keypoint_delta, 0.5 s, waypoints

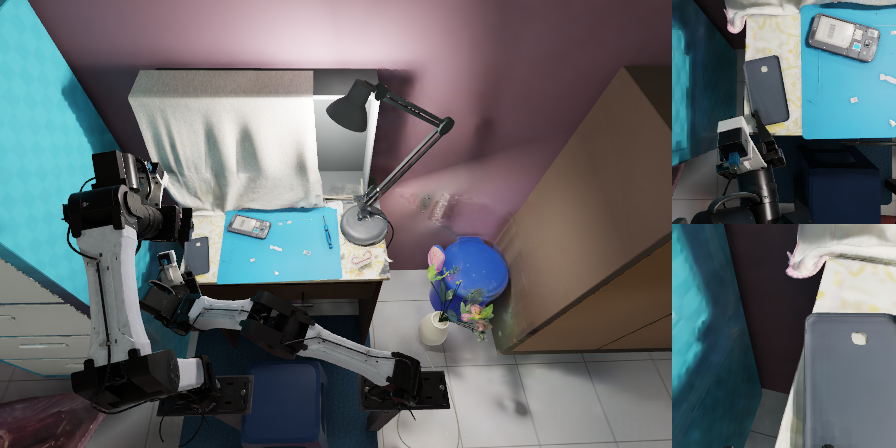R -414 962 477, -27 42 87, 96 3 28, 40. L -335 667 430, -2 89 45, 100 1 2, 95. Camera 977, 2 83 55, 100 -2 0

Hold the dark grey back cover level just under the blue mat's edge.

R498501502504498501496498499
